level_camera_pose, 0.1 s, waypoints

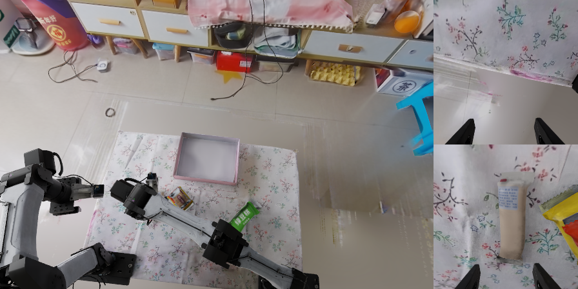R -203 869 132, -5 100 3, 100 5 8, 56. L -445 796 154, -1 100 0, 15 0 -99, 62. Camera 920, 1 91 41, 100 -2 0
R449717283495600503600505508056 L389699289499600500515500401062

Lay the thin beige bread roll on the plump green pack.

R450720284496600502600504508055 L389699289499600499514499401062
